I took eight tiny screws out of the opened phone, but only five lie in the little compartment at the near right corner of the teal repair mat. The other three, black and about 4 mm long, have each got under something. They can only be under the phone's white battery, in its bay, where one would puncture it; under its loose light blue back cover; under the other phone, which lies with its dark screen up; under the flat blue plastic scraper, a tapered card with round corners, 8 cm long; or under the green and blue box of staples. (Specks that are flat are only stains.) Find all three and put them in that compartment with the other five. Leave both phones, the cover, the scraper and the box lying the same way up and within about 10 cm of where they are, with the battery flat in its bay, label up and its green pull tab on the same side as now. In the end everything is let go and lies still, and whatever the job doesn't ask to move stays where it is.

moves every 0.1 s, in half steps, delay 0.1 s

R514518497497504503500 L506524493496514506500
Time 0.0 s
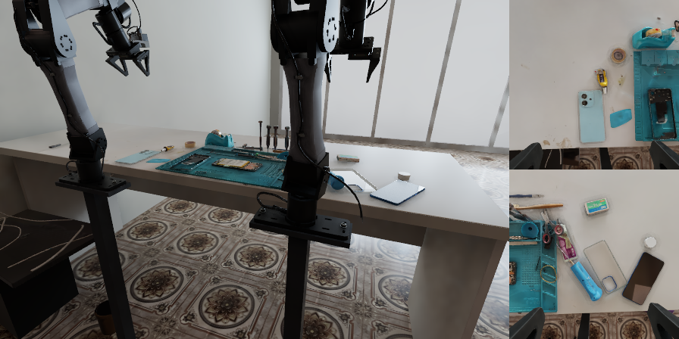C520 R568505443518589543593499463092 L402503508519588544592499462092

R527538493491510506500 L511548489494526511500
R554572489486518512500 L520588479489550520490
R575596489482524514500 L528606473488570524490
R589612490481528516500 L537616468490586528488
R591614491481528516500 L538616467492594529493
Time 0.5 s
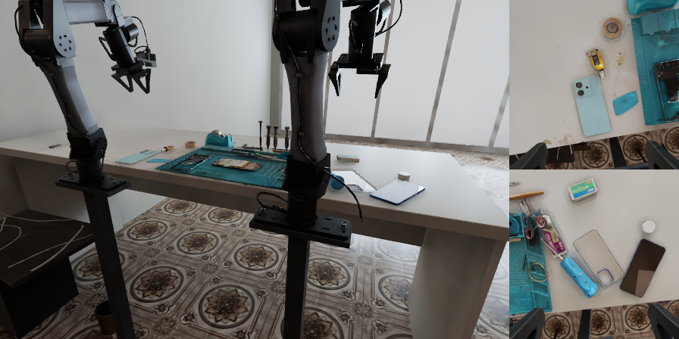C520 R576517440515594532588502453092 L404520504518594528582502443082

R593612490482528514500 L539620469492598529490
R595610489479528513500 L534622473491598530493
R594612486479530513500 L531628476489598531489
R595614483477532514500 L530636477486598534492
R591610480477532514500 L527626476489588531492
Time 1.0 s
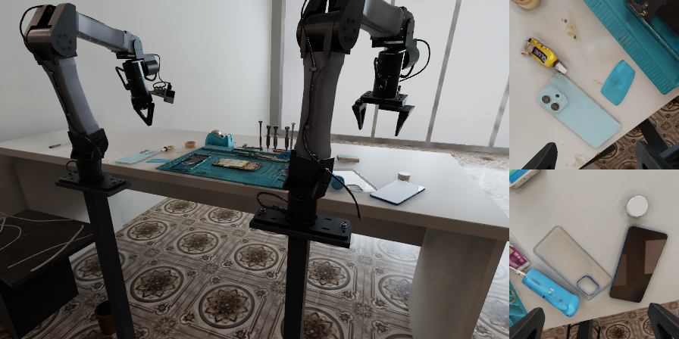C520 R593541438506599516578505438092 L412547496511599507535502407065

R589606479477532512500 L527612476491576525495
R584588483481528508500 L523586482498550516500
R580574485484526504500 L521570483499530509500
R568562485489518500500 L511542489502514504500
R555556486493510499500 L504522494501508502500
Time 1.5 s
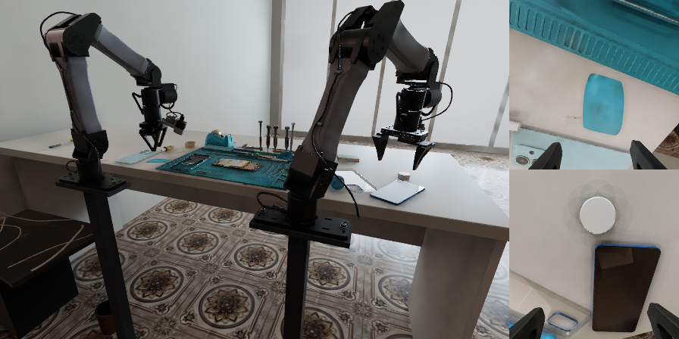C520 R608562435498600503566503425092 L417567491501600500499500400059

R535534490495506498500 L498508496499506503500
R523516493 L496506491498504505500
R515504494 L493506488496504506500
R510502494 L492506486494504507500
R510502492 L492506486493504505500
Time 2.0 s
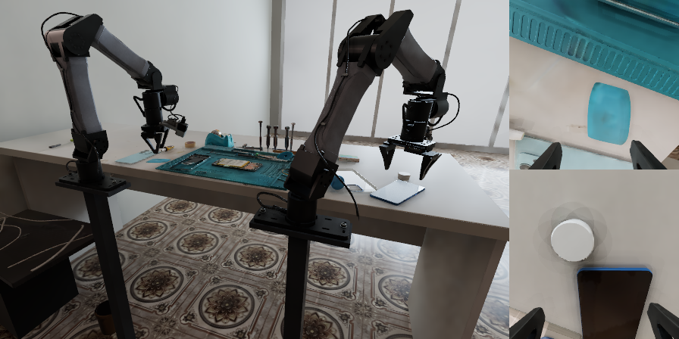C520 R612568434499600502564502423092 L418568493501600502498502400059

R508502493 L494504485493504505500
R505502491 L495502487495502504500
R501502493 L495502487495502504500
R497500493 L494500490
R496500495 L492500490
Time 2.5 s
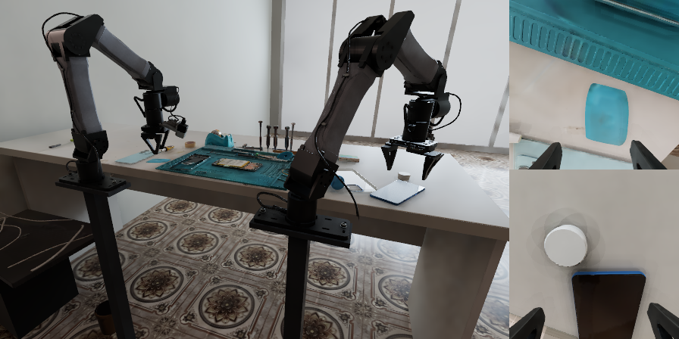C520 R614568434500600501563501422092 L418569492500600502496502400059

R494500496 L495500493
R494500496 L497500497
R494500496
R494500496
R495500498
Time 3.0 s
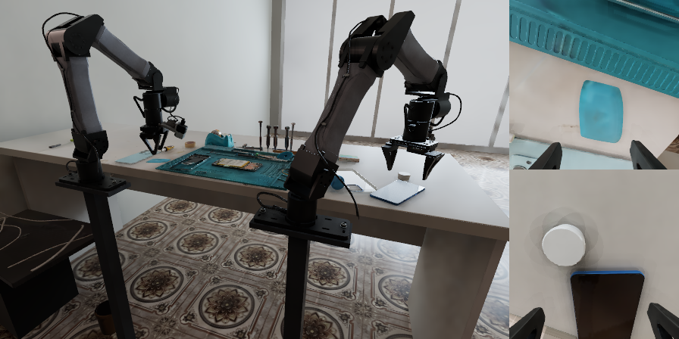C520 R614568434499600500563500422092 L418569491499600500496500400059

hold
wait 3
R498508490 L502512495
R496514480500502500500 L504524488
R493522473500504500500 L504526490
R492524471 L512520502505500496500
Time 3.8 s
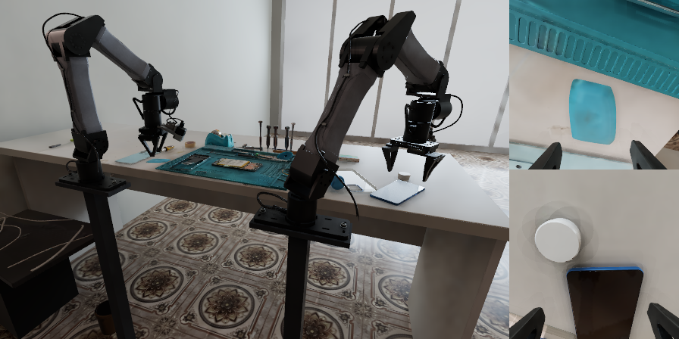C520 R613569431497600499562501421092 L416571488497600497495497400059

R500514485504502494500 L516514517509498494500
R510504498507500491500 L516512519510498494500
R513496505506498489500 L516516517509498494500
R512496508506496489500 L515518516509498494500
R509498507507496491500 L515518516509498494500
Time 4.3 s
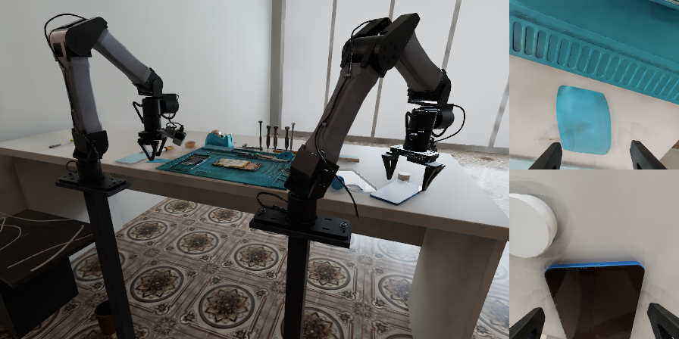C520 R611573428495600497560501420092 L416574487497600496495496400059

R507502506505496491500 L515518516509498494500
R506506504505496491500 L516514517509498494500
R506510504505496491500 L516512517509498494500
R506512504505496491500 L516514517509498494500
R507512506505496491500 L516516517509498494500
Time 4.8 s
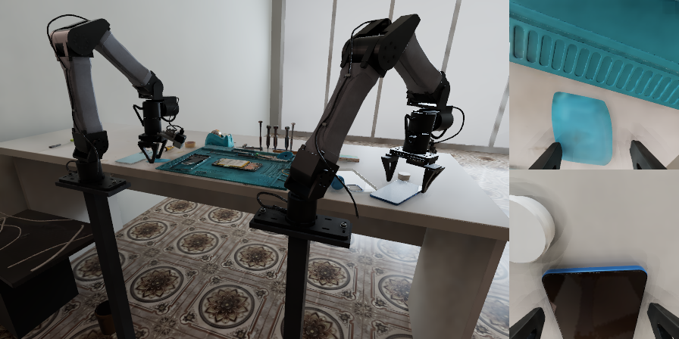C520 R611575428495600498560501420092 L416576487497600496495496400059

R509510505505496491500 L516516517509498494500
R509510505503496492500 L515516516509498494500
R507510506504496494500 L514516514507498495500
R506512504504496494500 L514516514507498495500
R504512505502496495500 L514516514507498495500
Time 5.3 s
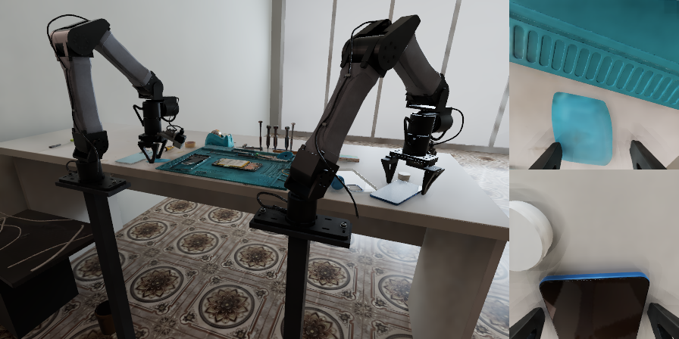C520 R612576428497600499560501420092 L416576487497600496495496400059

R503512503502496495500 L514514514507498495500
R503512503503496497500 L514514514507498495500
R503512503503496497500 L514516514507498495500
R503512503502496495500 L514516514507498495500
R503512503503496497500 L514514514507498495500
R503512503503496497500 L514516514507498495500
R503512503502496495500 L514516514507498495500
R503512503502496495500 L507504508503500497500
R503512503503496497500 L500494500500500500500
R503512503503496497500 L505488507510498494500
R503512503503496497500 L507484512518498486500
R503512503503496497500 L510484515518498486508
R503512503502496495500 L515482522518498486508
R503512503502496495500 L522486528515498490500
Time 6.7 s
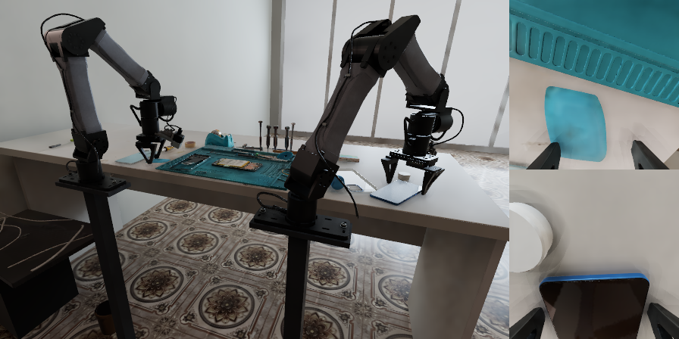C520 R612576428497600499560501420092 L415575486498600498495498400064

R503512503503496497500 L519490527513498490500
R503512503503496497500 L519494527510498492500
R501512502 L519498525508498493500
R501512502 L519502525507498495500
R501512502 L519504527507498495500
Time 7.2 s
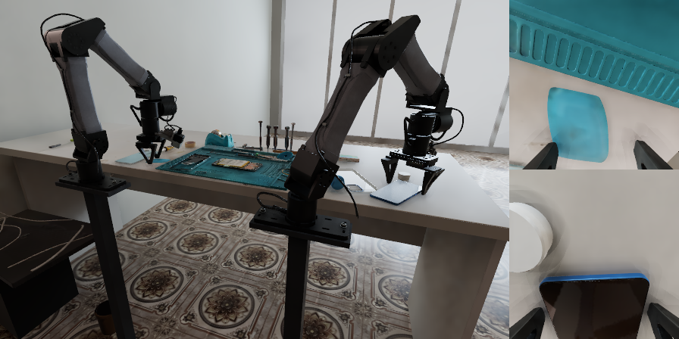C520 R612576428497600499560501420092 L415576486498600498495498400066

R501512502 L519504527507498495500
R501512502 L519506527505498496500
R501512502 L519510525505498496500
R501512502 L518512523503498497500
R501512502 L517512521505498496500
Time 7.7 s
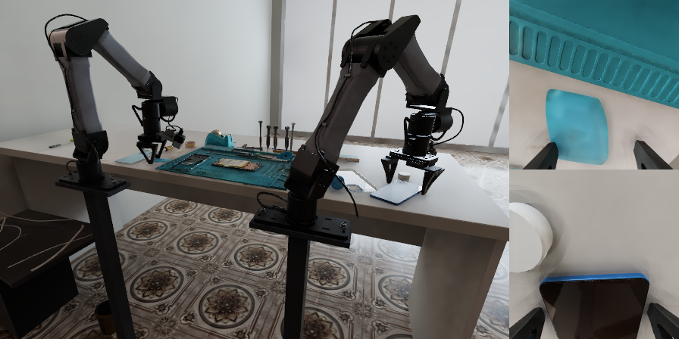C520 R612576428497600499560501420092 L415576487497600497495497400066

R501512502 L517512521504498494500
R501512502 L517512521506498493500
R501512502 L517512521506498493500
R501512502 L517512521506498493500
R501512502 L517512521506498493500
R501510502 L517512521506498493500
R501512502 L517512521506498493500
R501512502 L508502510503498497500
R501510502 L500492500500500500500
R501512502 L500480500509500494500
R501512502 L500466500517500489500
R501512502 L507464508524498484500
R501512502 L517464521528498480500
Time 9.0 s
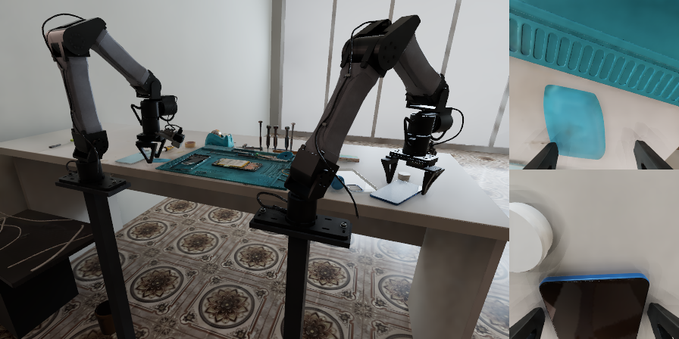C520 R612576428497600499560501420092 L415574486498600499495499400066

R501512502 L519476527522498485500
R501512502 L520486528516498487500
R501512502 L519488527514498488500
R501512502 L519488525513498488500
R501512502 L519488525513498488500
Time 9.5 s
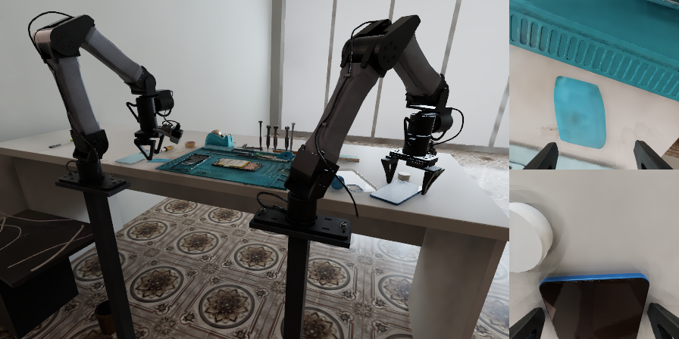C520 R612576428497600499560501420092 L415572486501600504495504400066

R501512502 L518488523513498490500
R501510502 L520488522513498490500
R501512502 L516488519511498491500
R501512502 L512490514508498493500
R501512502 L507494508504498494500
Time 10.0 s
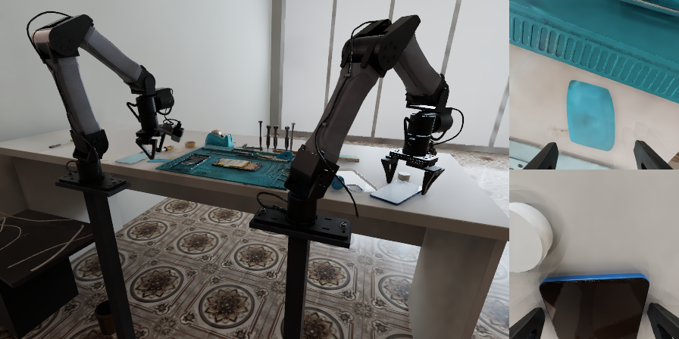C520 R612576428497600499560501420092 L417571489504600508495509401066

R501512502 L505498502
R501512502
R501512502
R501510502
R501512502
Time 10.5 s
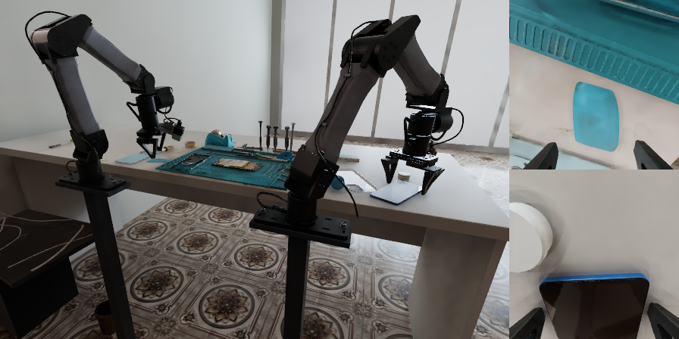C520 R612576428497600499560501420092 L417571489505599510495510401066

R501512502
R501512502
R501512502
R501512502
R501512502 L499504503499500503500
R501512502 L500506506497498503500
R501510502 L500510506495498504500
R501512502 L501512508495500504500
R501510502 L501516508491500506500
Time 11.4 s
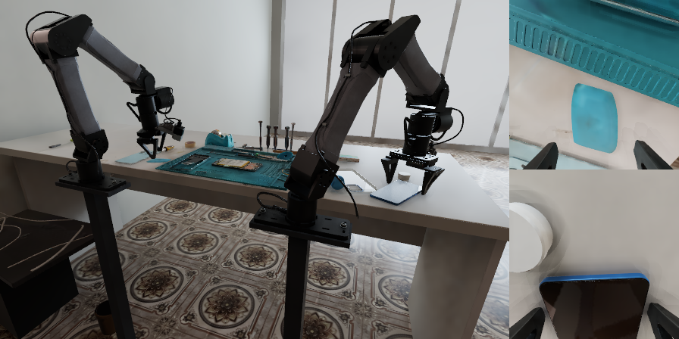C520 R612576428497600499560501420092 L417571489505599509496509400066

R501512502 L504518509491500506500
R501512502 L505518511491500506500
R501512502 L505516513493500505500
R501512502 L508514514493500505500
R501512502 L508514514493500505500
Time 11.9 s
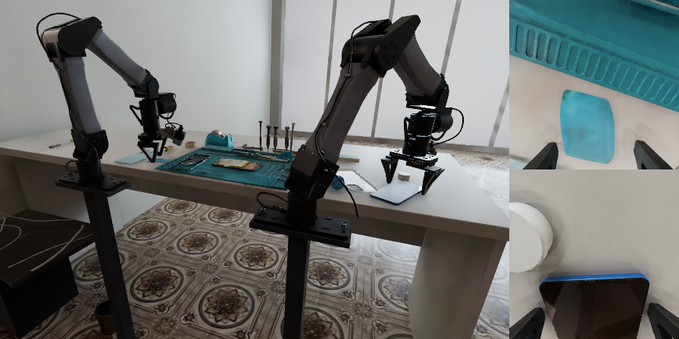C520 R612576428497600499560501420092 L417575488502600503496503400066

R501512502 L508512514495500504500
R501512502 L507510512495502504500
R501512502 L505508513
R501510502 L505510511495500504500
R501512502 L504510509
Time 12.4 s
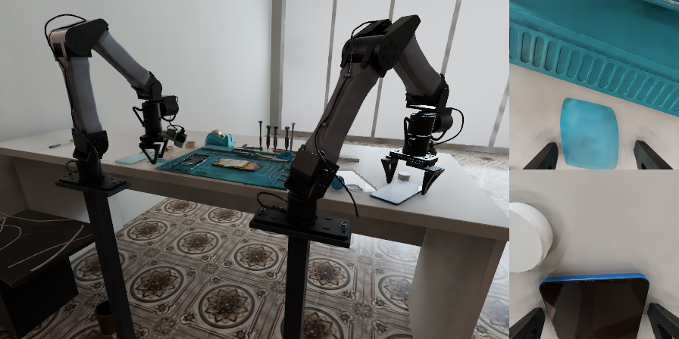C520 R612576428497600499560501420092 L417576489500600500496500400066

R501512502 L504510509
R501510502 L504510509
R501512502 L504510509
R501512502 L504510509
R501512502 L504510509
R501512502 L504510509
R501512502 L504508509
R501510502503496497470 L504508509497502503474
R501512502503496497470 L504510509497502503474
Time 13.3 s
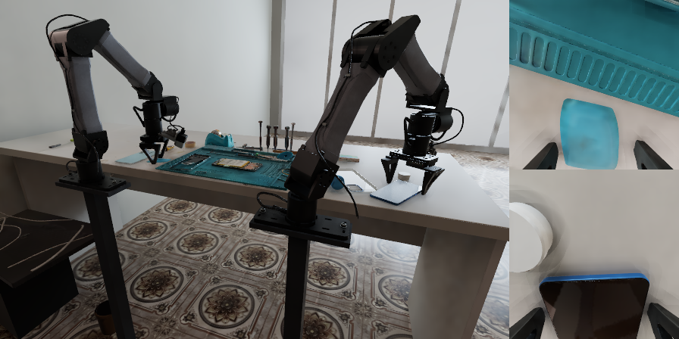C520 R612576428497600498560500420085 L417577489500600499496499400060

R498510505504496498484 L505508511499502503487
R495510504504496498485 L501508508499502503495
R495510504504496498485 L499508503499502503495
R495510504504496498485 L498508501499502503495
R495500504 L497498499503502501505
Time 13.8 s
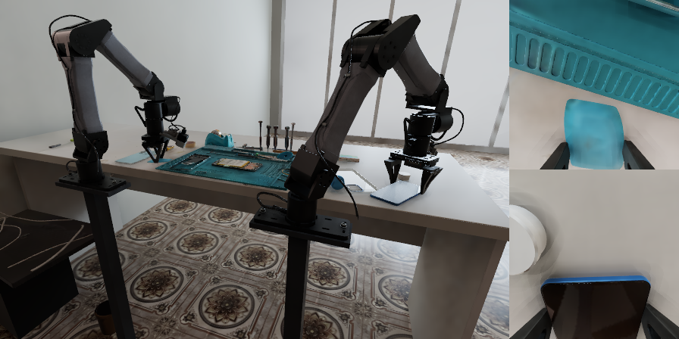C520 R613576427499600498560499420077 L418577490500600499496499400046

R495490504 L495490498506502498500
R495478504 L493480494507500497500
R497468503 L493470492509500496500
R497446503 L492452490504502500500
R497424503 L487440488495500504500
R497400503 L460438486489500509500
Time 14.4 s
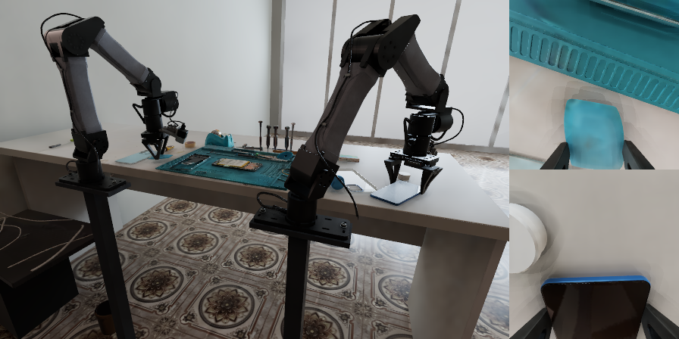C520 R612576427498600498560499420077 L419573491503600504496504400046

R497384503 L436434487489502509500
R472382485 L414450481489502509500
R448386467 L410462476490506508500
R418394447 L438474476491510506500
R399408431 L464484476493512505500
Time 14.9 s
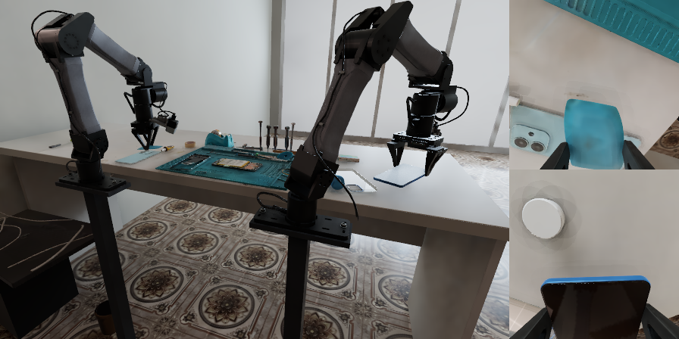C520 R611561426501600499560499420077 L409565493501600502501502400046

R401428432499498507490 L481490473493512505500
R414440442500498506490 L486490476493510505500
R443460467 L486490476493508505500
R462472481 L486490476493506505500
R475480493 L487492479493504505500
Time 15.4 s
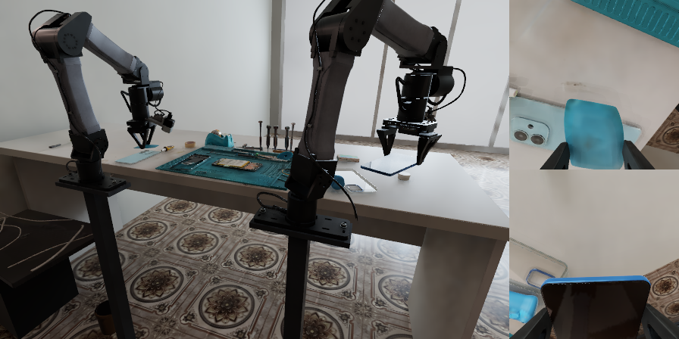C520 R599552416500600499560499420077 L407564492501600501497501400046

R479482496 L490494485495502504500
R479482496 L492498490
R479480496 L495500498
R481482497
R486486497
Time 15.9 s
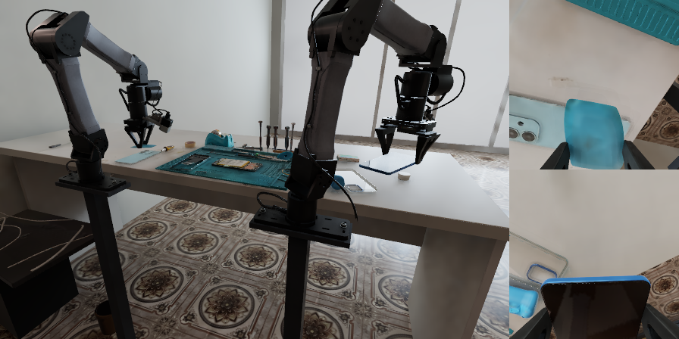C520 R597550415500600499561499420077 L405563489499600498495498400046

R491494499
hold
hold
hold
hold
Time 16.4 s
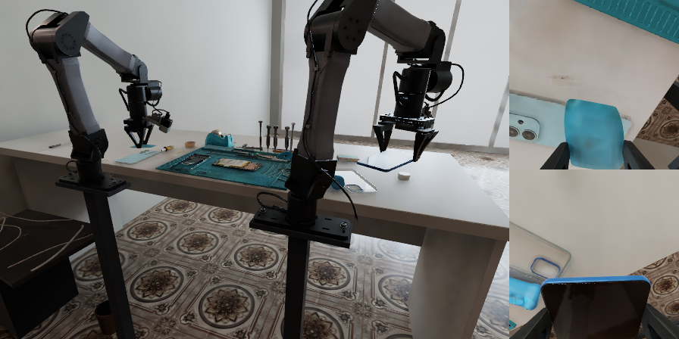C520 R596549415499600500561501421077 L405563489499600498495498400046

hold
R522516512 L525510503
R542530524 L551522503
R572552540 L567536505
R601566556 L577550510
R613570564504500490490 L560554514504494498500
R607570562505500487490 L544554517505492496500
R582564549505500487490 L527546513505492496500
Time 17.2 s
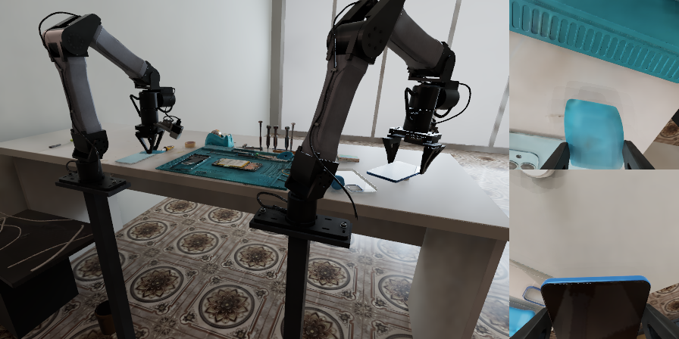C520 R605560420494600497561502421077 L414569489497600497494496400046

R565558538504500490490 L519538510505496496500
R549554530504500490490 L518532508
R541554526504500490490 L517532506
R535548522504500490490 L515528505
R525544518503500492490 L514524503
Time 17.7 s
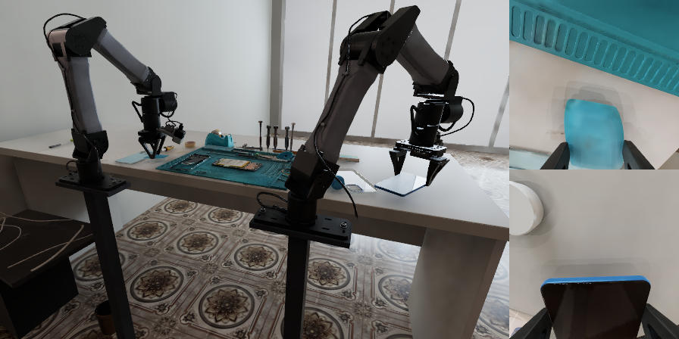C520 R613569424497600499561501420077 L415573490498600498496498400046

R516544513 L514518503499498498514
R516542513 L513518501500498500513
R515536511 L513516499500500500508
R515532511 L513516501
R513528512499500498515 L509498501
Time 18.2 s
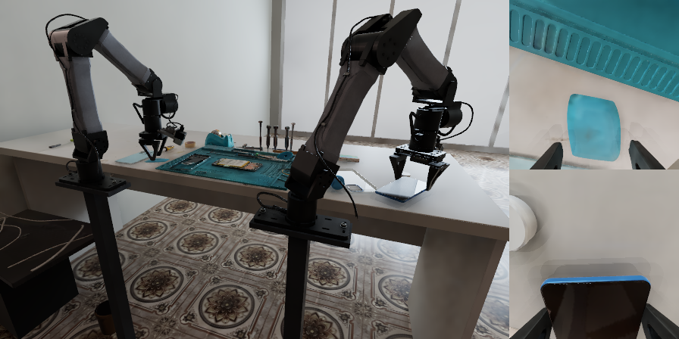C520 R614572424498600500561501420077 L416574490498600499496499400057

R511526511499500498515 L504480500
R511526511499500498512 L499460507501488497500
R511526511 L494446511501476497500
R510510509 L479444528505442496512
R507488508 L466450540506412493512
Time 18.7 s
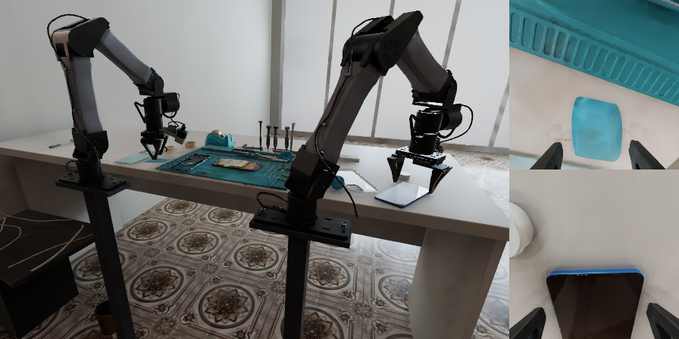C520 R614574425498600499561501421091 L417573491499600499502499400060

R507458508 L454458547506390493514
R507438508 L455462549505382491509
R496424532501506497500 L459464549507380491513
R477420555501510497500 L461470548507378491509
R456432593503530497492 L463480547507384491511
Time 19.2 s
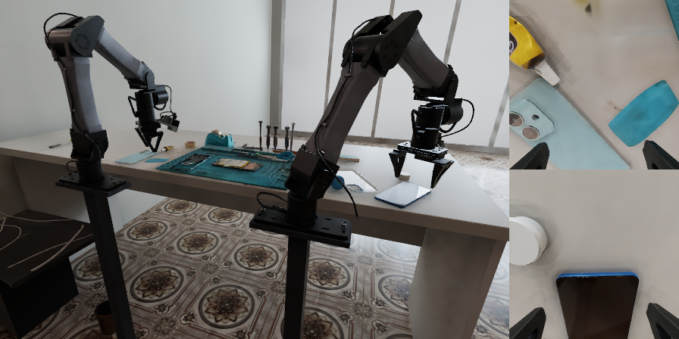C520 R616570428500600500561500421091 L408568500501600504563503422083

R442448617506550493492 L464488549507390491507
R438458629508564493489 L467506552506424493500
R443466631509572490493 L470520558507454495500
R454468631511578489490 L483514548507478497500
R458480630509580490493 L493500542509490496500
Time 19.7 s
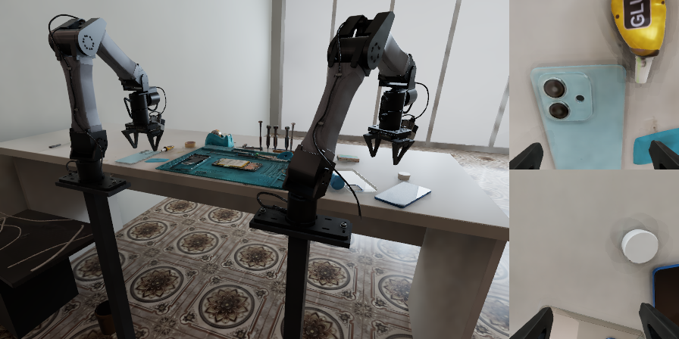C520 R604563455505600505542503409076 L401571505500600503593501464091

R458490625507580491490 L501486534511496495500
R458492621504580490493 L502484532511496495500
R464498603503576490491 L501484530509496496500
R472506589500570489494 L501486528509496496500
R483522554493554494500 L500488522507498497500
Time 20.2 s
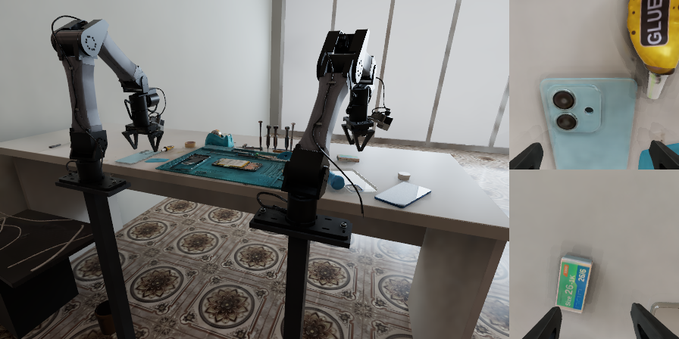C520 R593562485512599510506510401061 L400571508500600505594501466091

R491534532488538496500 L502494510
R499526503486524497500 L502498504
R504510488488516496500 L503498503
R507494480490512496500
R511488485493508494500
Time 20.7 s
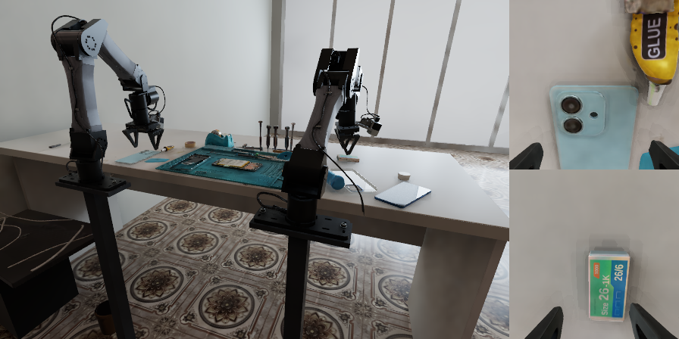C520 R590568493513599506490507401060 L400571510501600507594501467091

R512488487493508494500
R512490487493506494500
R510494487494506496500
R504500490495504498500
R501504493
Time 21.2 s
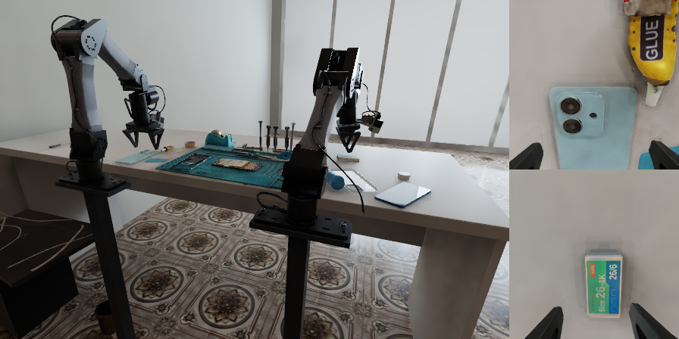C520 R591566492515599504487506401060 L400570510501600507594501467091

hold
hold
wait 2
R500508500498498501500 L499506503496500502500
R498516496496496502500 L497510508494500502500
R498522496494496502500 L498516505493500503500
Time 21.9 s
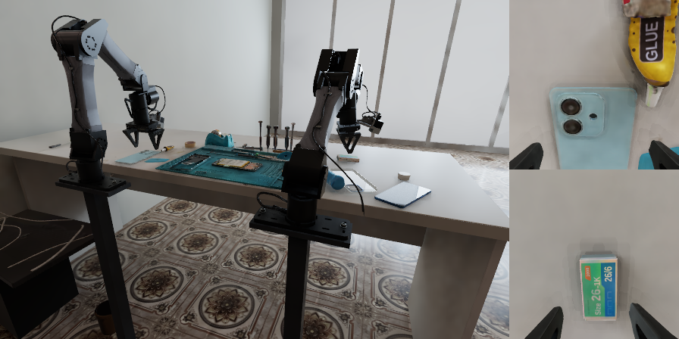C520 R591567491515599502486504401060 L401571510501600507594501467091

R498526496493496505500 L496518500492500501500
R498530496493498505500 L496520495492500501500
R499528498495498504500 L497520497492500501500
R497524497 L497518499493500503500
R497520499497496503500 L497518499493500503500
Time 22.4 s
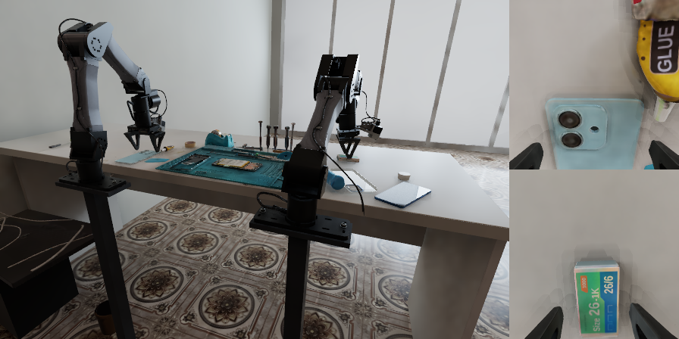C520 R591572491514599498486500401060 L401574511500600503595500468091

R497518499 L497514499493500503500
R497520499 L497514497494500502500
R498514501 L496512495494500502500
R498510501 L496512495494500502500
R498510501 L498510494494500502500
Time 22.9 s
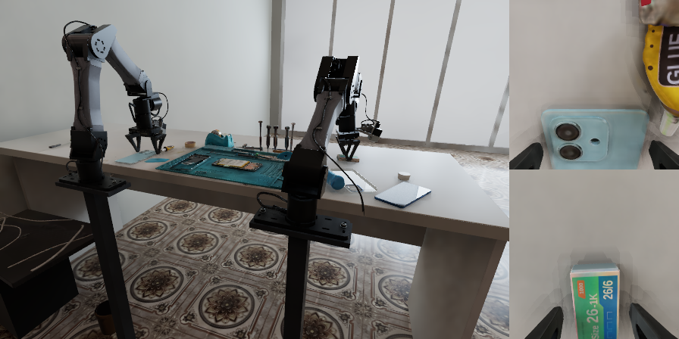C520 R590574491513599497486499401060 L401576512500600500595500467091

R498510501 L496508495
R498510501 L496506495
R498510501 L498506494
R498510501 L498506494
R499508503 L498504494
R500506504 L496504495
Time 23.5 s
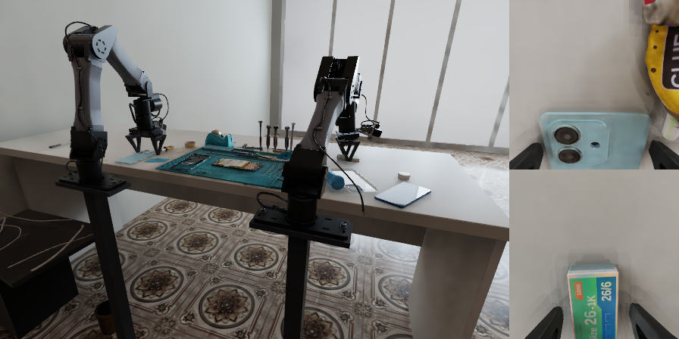C520 R590575490513599496487498401060 L401577512500600500595500467091

R500502504 L496504495
L497504493
L497504493
L497504493
L498504494
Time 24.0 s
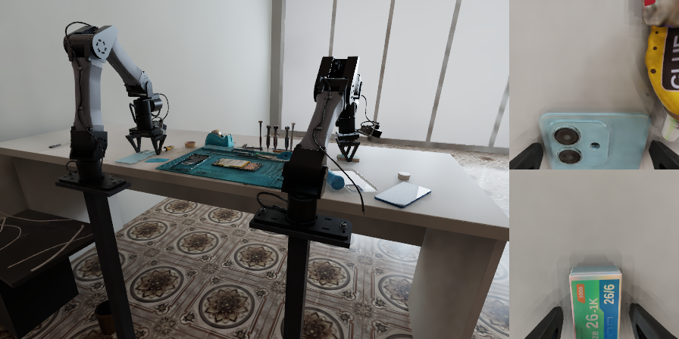C520 R590575490513599497488498401060 L401577512500600499595500467091

L498504494
L498504494
R500500500500500500462 L498504494496500502481
R500500500500500500462 L498504494496500502481
R500500500500500500481 L497504493498500501490
R500500500500500500487 L497504493498500501493
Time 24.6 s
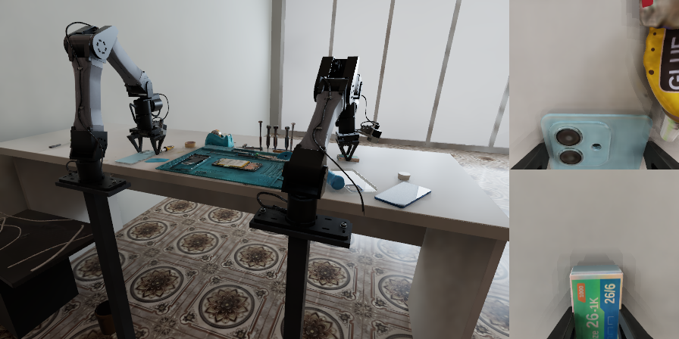C520 R590575491512599497488499401035 L401577512500600499595499468080

R500500500500500500487 L497504493498500501493
R500500500500500500487 L497504493498500501494
R502488499 L493494494500498500504
R502476499 L490484496502498499500
R502456499505502496490 L490462496
R500436500509500494490 L491442495
R478422500512500493490 L495418493500500500500
R456404503518500491490 L499396498503502501500
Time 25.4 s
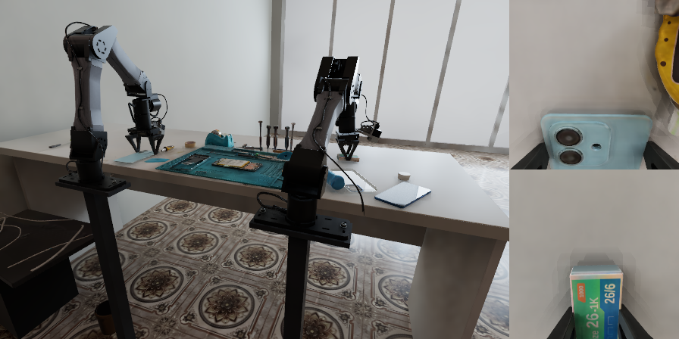C520 R590575490512599497488499401035 L400576511500600496595499469080

R436402513521502489490 L494388481506504500500
R426408530527502487490 L486390456504504500490
R446428533523504488490 L477400417502504499504
R475448523518506491490 L469410396
R502456516514510492490 L469428392
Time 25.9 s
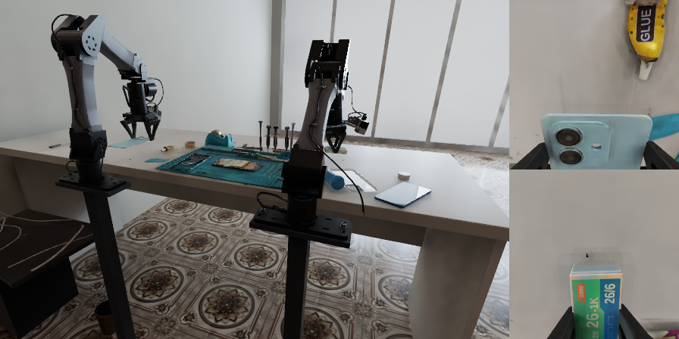C520 R577567491514599502492503400035 L398560507500600499595499469080

R514458507512510493490 L474444398496504502500
R513456505512508493490 L485464432496504502500
R513458505512508493490 L492478458496504502500
R511458506510506494490 L494484474
R509466505509504494490 L494486481
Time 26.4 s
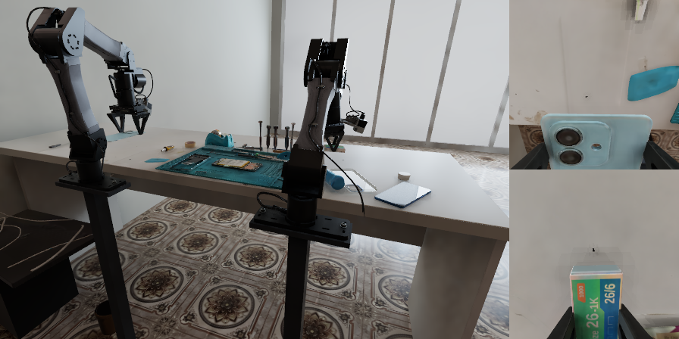C520 R577565492515599505489506401035 L395553495500600498595499470080

R508480503504502494490 L495486483
R505492502 L494486485
R504498500 L495488487
L496490491
L498496496
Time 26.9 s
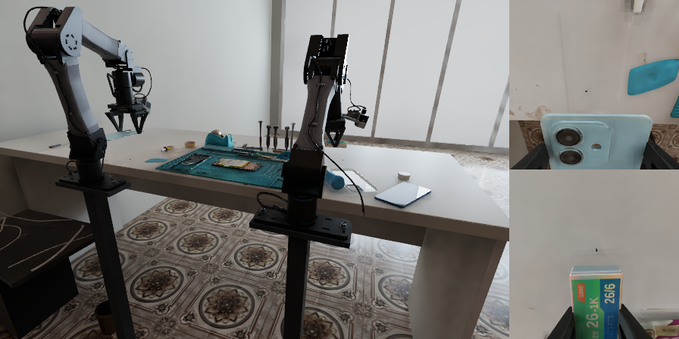C520 R578562492517598507488509401035 L394551493500600498595499468080

hold
hold
hold
R498512473493500505490 L497512529500508500500
R497524445488500507490 L493524557500516500500
R498542425482500509490 L489540595500524500500
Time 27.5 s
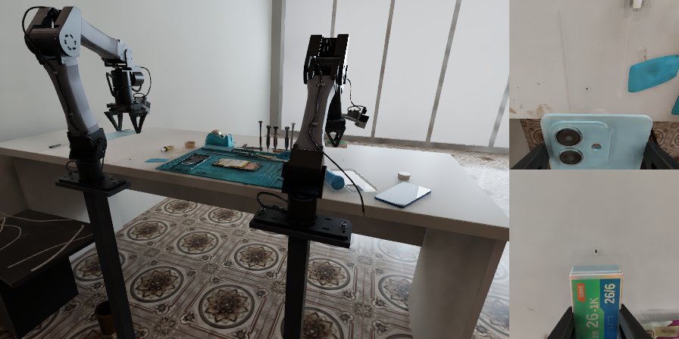C520 R578563491517598506487508401035 L393552492500600496594499466080

R499550423480498510490 L491546631508532499500
R497552451488496507490 L492546655516536496500
R495554472493494505490 L491548657518540497500
R494540490499494503490 L493552632518532497500
R495528498501494502490 L497554603516526498500
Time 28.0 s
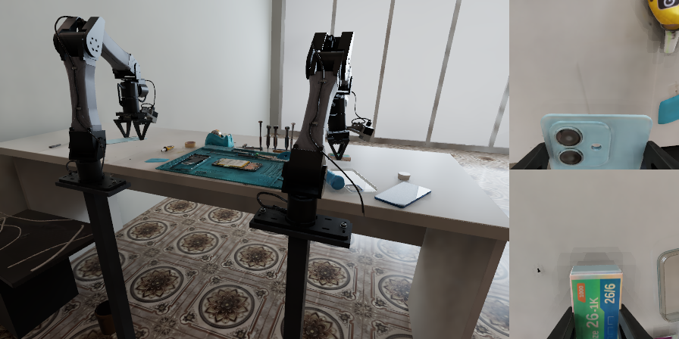C520 R578571479514599496485498401035 L390562510499600492587497451080

R496520500501494502490 L501556571514516498500
R497522497501494502490 L503556559514510498500
R494520491497494503490 L503548549513506499500
R493516492497494503490 L502544536510502498500
R495510493497496503525 L502540527506502498500
